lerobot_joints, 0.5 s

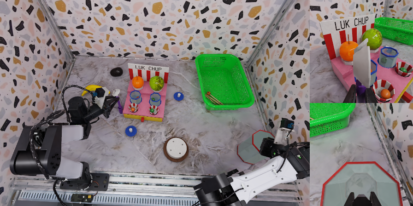R joints -67 44 42 -57 -33 -43, 157 -442 168, 67 -18 -72, -26 -97 1, 20. L joints 3 86 20 52 48 11, 345 201 142, 70 -70 -14, -70 -71 1, 12. Camera -102 14 843, 53 0 -85, 4 -100 2
{"right_j1.pos": -66.9, "right_j2.pos": 44.1, "right_j3.pos": 41.9, "right_j4.pos": -56.9, "right_j5.pos": -33.1, "right_j6.pos": -42.9, "right_grip.pos": 21, "left_j1.pos": 3.1, "left_j2.pos": 85.6, "left_j3.pos": 20.1, "left_j4.pos": 52.0, "left_j5.pos": 47.8, "left_j6.pos": 10.6, "left_grip.pos": 12}

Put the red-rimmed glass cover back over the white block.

{"right_j1.pos": -57.3, "right_j2.pos": 47.0, "right_j3.pos": 51.6, "right_j4.pos": -58.0, "right_j5.pos": -25.4, "right_j6.pos": -30.4, "right_grip.pos": 14, "left_j1.pos": 3.5, "left_j2.pos": 87.2, "left_j3.pos": 19.8, "left_j4.pos": 54.2, "left_j5.pos": 48.1, "left_j6.pos": 10.6, "left_grip.pos": 5}
